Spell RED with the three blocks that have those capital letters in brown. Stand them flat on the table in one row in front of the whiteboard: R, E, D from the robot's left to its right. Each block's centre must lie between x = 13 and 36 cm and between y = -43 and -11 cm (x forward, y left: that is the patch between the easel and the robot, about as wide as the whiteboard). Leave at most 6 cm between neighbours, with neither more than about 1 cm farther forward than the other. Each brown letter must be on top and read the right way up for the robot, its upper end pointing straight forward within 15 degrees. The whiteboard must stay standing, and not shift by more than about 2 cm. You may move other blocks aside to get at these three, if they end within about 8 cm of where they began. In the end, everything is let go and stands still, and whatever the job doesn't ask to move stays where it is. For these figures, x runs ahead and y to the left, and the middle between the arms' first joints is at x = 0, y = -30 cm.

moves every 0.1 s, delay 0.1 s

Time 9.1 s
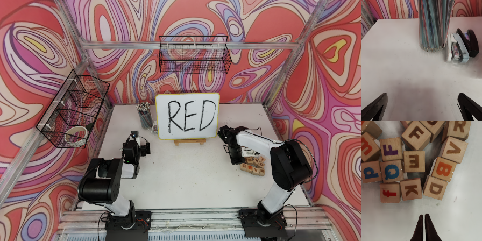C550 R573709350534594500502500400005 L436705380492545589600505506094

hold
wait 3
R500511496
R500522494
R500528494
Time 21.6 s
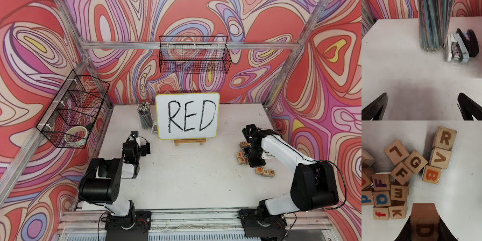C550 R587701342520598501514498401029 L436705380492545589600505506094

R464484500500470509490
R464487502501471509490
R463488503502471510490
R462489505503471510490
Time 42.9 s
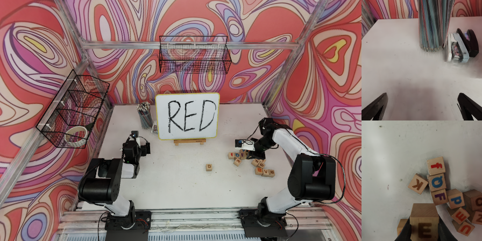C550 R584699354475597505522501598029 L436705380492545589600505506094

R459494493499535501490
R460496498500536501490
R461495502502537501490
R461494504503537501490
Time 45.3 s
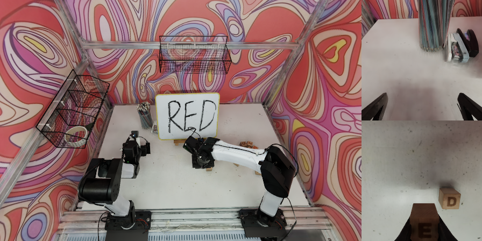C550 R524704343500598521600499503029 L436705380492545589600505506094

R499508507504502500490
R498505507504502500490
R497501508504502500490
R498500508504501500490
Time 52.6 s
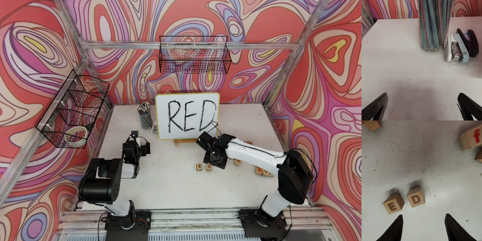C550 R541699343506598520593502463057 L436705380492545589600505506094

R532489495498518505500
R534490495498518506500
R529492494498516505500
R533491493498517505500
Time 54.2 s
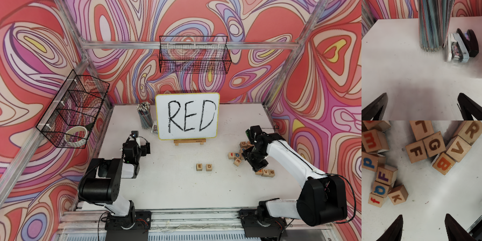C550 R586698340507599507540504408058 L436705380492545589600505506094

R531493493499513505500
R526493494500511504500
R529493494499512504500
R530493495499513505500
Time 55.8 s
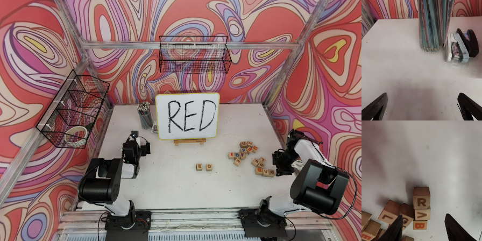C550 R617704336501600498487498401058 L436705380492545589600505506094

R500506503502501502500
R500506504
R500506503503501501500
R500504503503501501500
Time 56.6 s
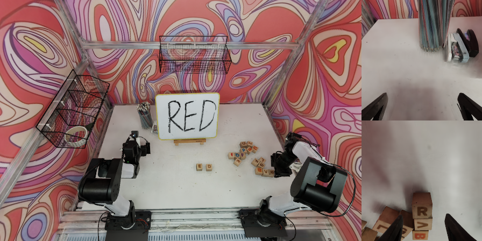C550 R617709336501600499487499401058 L436705380492545589600505506094

R499497502
R499496502
R499496502
R499496502
R499496502
R499496502
R499496502
R500496501
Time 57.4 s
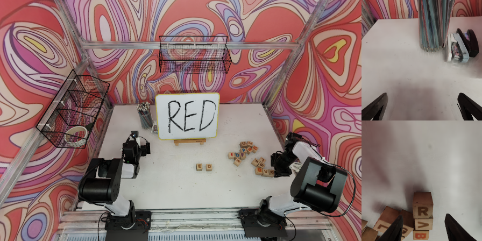C550 R617709336500600499486499401058 L436705380492545589600505506094

R500496501
R501496501
R500496501
R500496501
R500504501500499500500
R500512501500497500500
R500519501
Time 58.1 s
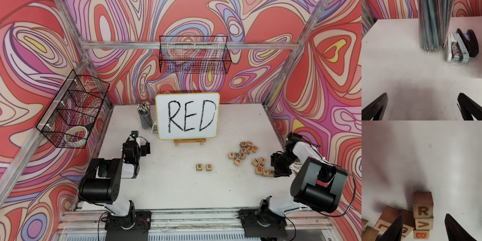C550 R617709336499600500486500401058 L436705380492545589600505506094

R500523500
R501520503
R502516504502498499500
R502511505502498499500
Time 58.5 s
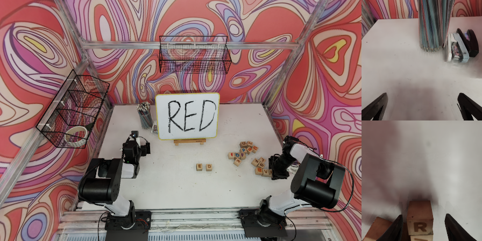C550 R616716335499600498486498401058 L436705380492545589600505506094

R502507504
R501504503502498500460
R500503502501498500460
R500502500500498500477
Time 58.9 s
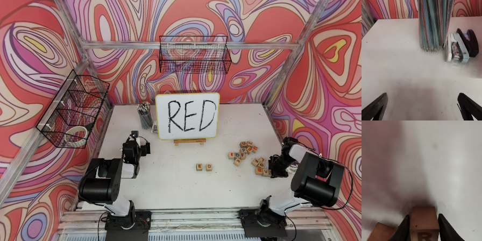C550 R617718336499600500486500401034 L436705380492545589600505506094

R500502500500498500487
R500502500500498500487
R500502500500498500487
R501486500
R503470500
R498452501500492500490
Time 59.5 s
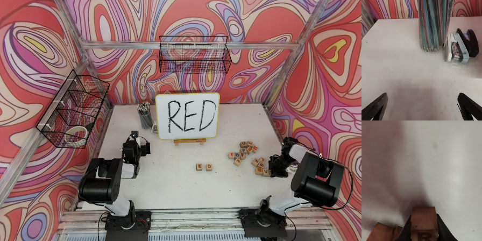C550 R617717336499600499486499401029 L436705380492545589600505506094

R493438502502486499490
R477447500501481500490
R462461495498478501490
R459475493496479502490
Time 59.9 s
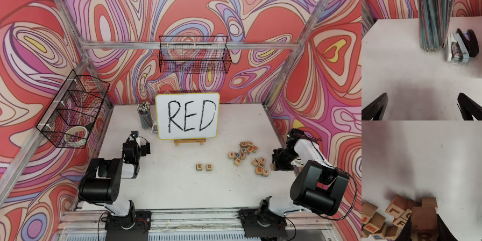C550 R615702339501600503498503400029 L436705380492545589600505506094

R459483495496480501490
R459486499499481500490
R461488501500482500490
R460490502501483500490
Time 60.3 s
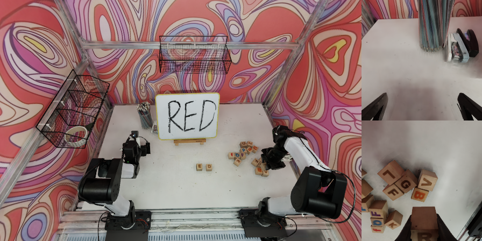C550 R601699338499600499521499402029 L436705380492545589600505506094

R460492502501484500490
R461492503502485500490
R460492503502486500490
R459492504502486500490
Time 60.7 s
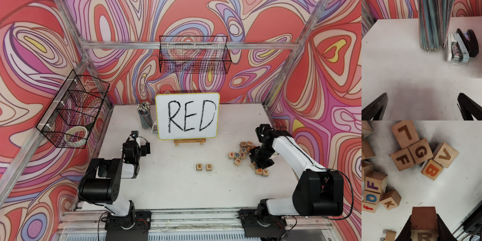C550 R588698338499600498541499409029 L436705380492545589600505506094

R461492505502486500490
R460493506501486500490
R459495506501485500490
R460495507501485500490
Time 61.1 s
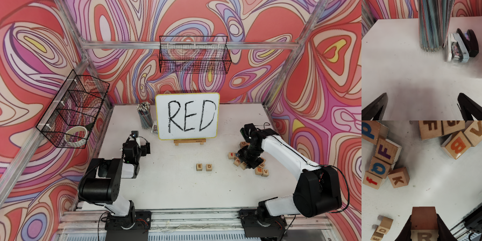C550 R575698339500600498557499418029 L436705380492545589600505506094

R459495507501485501490
R458494508502485501490
R459494508502485501490
R457494508502484501490
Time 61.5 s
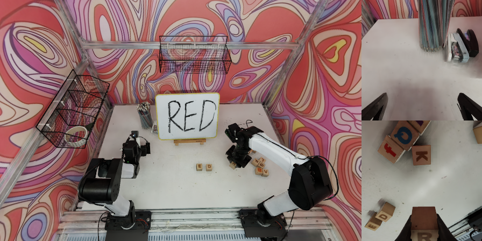C550 R562698340500600497571498430029 L436705380492545589600505506094

R456495508502484501490
R458495507502484501490
R457496506501483501490
R456495507501482501490
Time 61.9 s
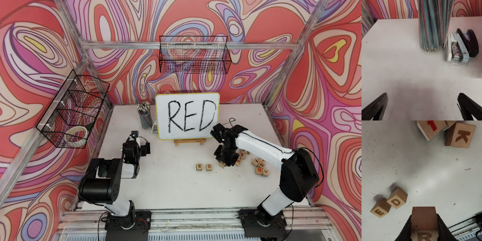C550 R549698341501600498582498443029 L436705380492545589600505506094

R458495506501482501490
R458495504501481501490
R459495502500480500490
R460495502500481500490
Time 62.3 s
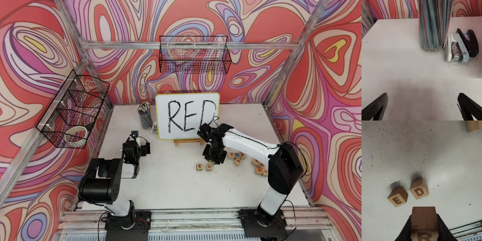C550 R535698344500600499591500458029 L436705380492545589600505506094

R459497502499480500490
R459498501499480500490
R461498501499480499490
R464504500499481499490
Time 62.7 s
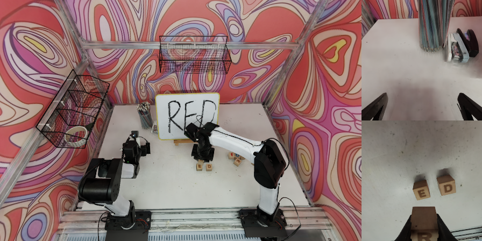C550 R522698346499600500597501476029 L436705380492545589600505506094

R471507498499482499490
R477509498499484499490
R480508499499486499490
R482504500500488500490
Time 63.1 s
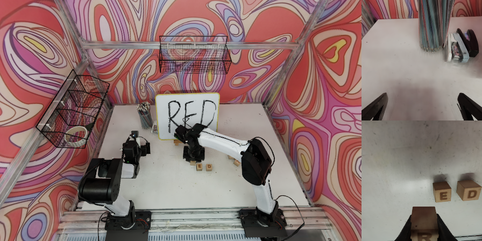C550 R513701346500600499600500492029 L436705380492545589600505506094

R488505499500492500490
R494506498500494500490
R496507499500496501490
R496509499500497501490
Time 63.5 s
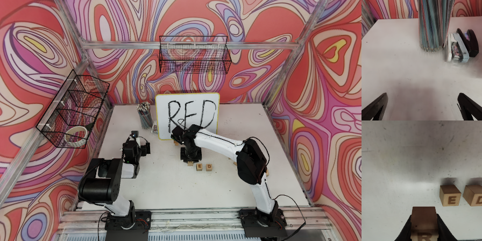C550 R510703346500600499600500498029 L436705380492545589600505506094

R497511498
R497511498
R497510499
R497507499
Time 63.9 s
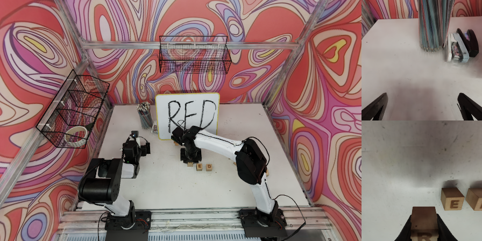C550 R510705346500600499600500498029 L436705380492545589600505506094

R497505499
R497504498
R498504498
R498504497
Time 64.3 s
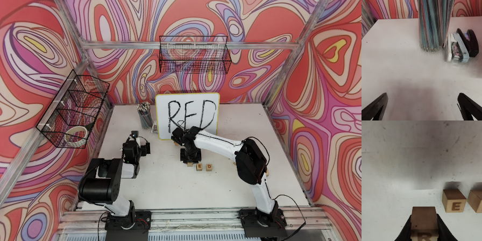C550 R509706346499600499600501499029 L436705380492545589600505506094

R498504497
R498504497
R499504497
R499504497
R499504497
R498504497
R498503497
R498503498
R499512497
R499519496
R500524495
R498521497
R495515499
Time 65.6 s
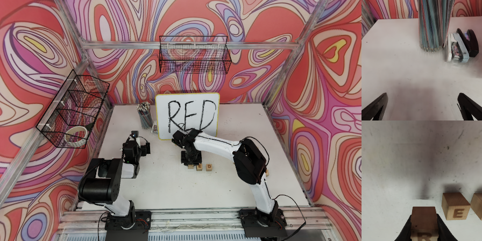C550 R511711345501600498600499499029 L436705380492545589600505506094

R494512500
R495511500
R497512499
R498512498
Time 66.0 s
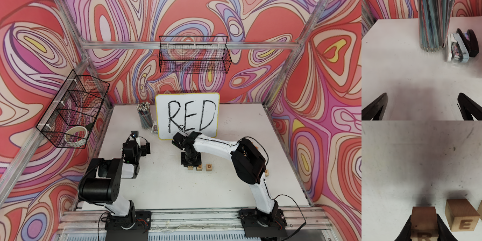C550 R510715345500600499600500499029 L436705380492545589600505506094

R498512498
R498510499
R497507499
R497505499
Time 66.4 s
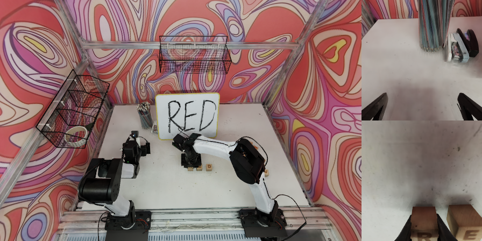C550 R510717345500600499600500499029 L436705380492545589600505506094

R498503498
R498503498
R498503498
R498503498
R498503498
R498503498
R498503498
R498503498
R498503499
R499503499
R500503499
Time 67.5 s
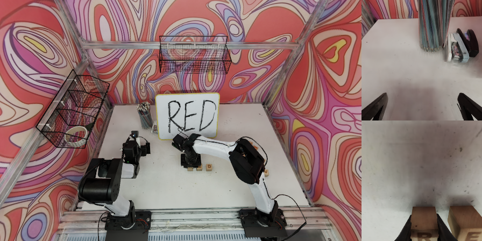C550 R510718345500600499600500500029 L436705380492545589600505506094

R500503499
R500503499
R500503499
R501503499
R501503499
R501503499
R501504499
R501506499
R501506499499500499514
R501505499499500499513
R501505499499500499510
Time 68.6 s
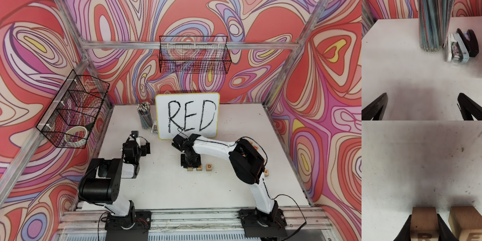C550 R510719345500600499600500500036 L436705380492545589600505506094

R502499500
R502499500
R502499500
R504477500
R505455500
R515440499
R523429499
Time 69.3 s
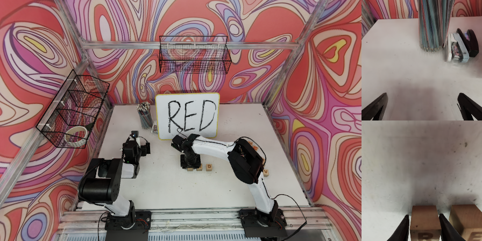C550 R510717344501600497600499501041 L436705380492545589600505506094

R538437496
R546447496
R548463496
R550475494
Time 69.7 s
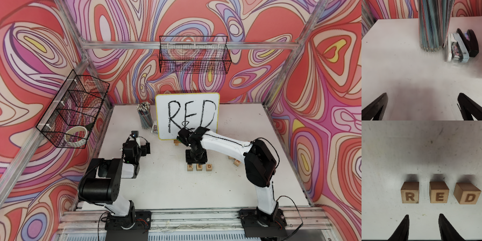C550 R518702343499600498600501501041 L436705380492545589600505506094

R549480495
R546481496
R544476498503500502500
R542474498504500502500
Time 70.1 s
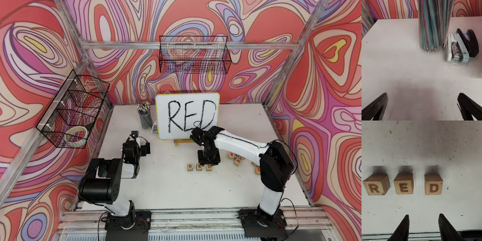C550 R532700341502600495600498500041 L436705380492545589600505506094

R540474498504500502500
R531477499503500501500
R527479498
R525481497
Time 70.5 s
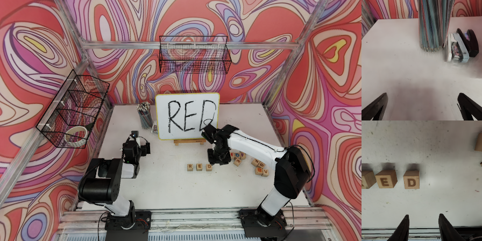C550 R542696340499600497600501500041 L436705380492545589600505506094

R526481496
R525479496
R521480497
R520483497
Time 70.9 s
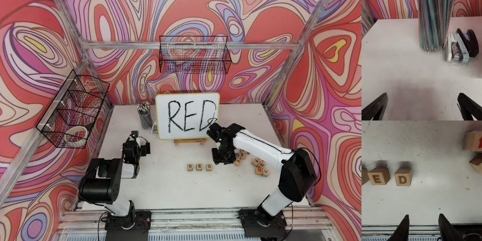C550 R547694340499600497600501501041 L436705380492545589600505506094

R519484497
R519485497
R518484497
R516484497
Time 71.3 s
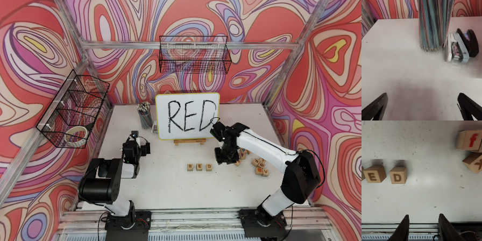C550 R550692339499600496600501501041 L436705380492545589600505506094

R514486497
R512487497
R511488498
R510488498503501500500
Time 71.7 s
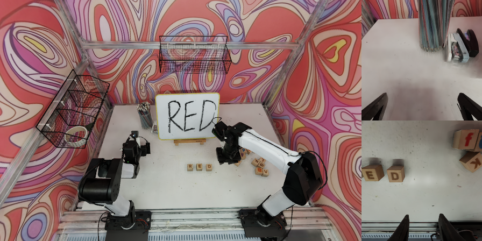C550 R551692339499600496600501502041 L436705380492545589600505506094

R510488498503501500500
R510488499503502500500
R509487500503502500500
R509488500503502500500
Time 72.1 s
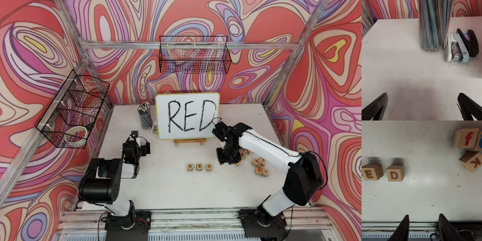C550 R551692339500600496600501502041 L436705380492545589600505506094

R509488500503502500500
R509488500503502500500
R509488500503502500500
R509488499503502500500
R507489499503501500500
R505493499
R503496500
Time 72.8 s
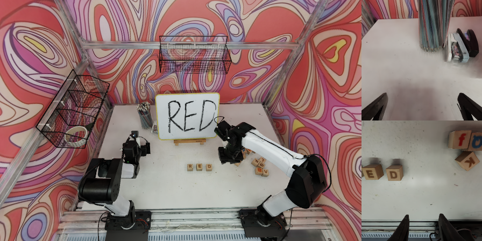C550 R553690339499600498600501501041 L436705380492545589600505506094

R503497500
R503497500
R503497500
R502497500
R502497500
R502497500
R502497500
R502497500
R502497501
R501497501
R501497500
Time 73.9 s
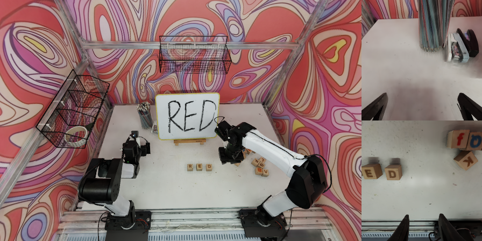C550 R553689339499600498600501501041 L436705380492545589600505506094

R500498500
R500497501
R500498501
R500498501
R500498501
R500498501
R500498501
R500498500
R500498500
R500498500
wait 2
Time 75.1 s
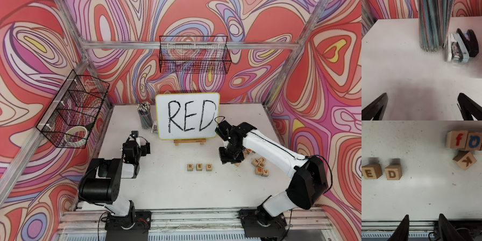C550 R554689339499600499600501501041 L436705380492545589600505506094

hold
hold
hold
hold
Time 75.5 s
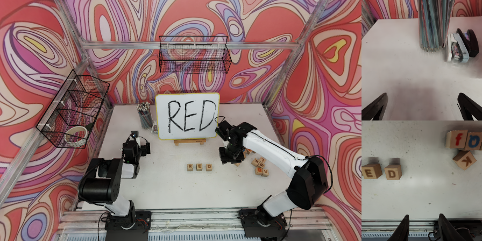C550 R554689338499600499600501501041 L436705380492545589600505506094

done
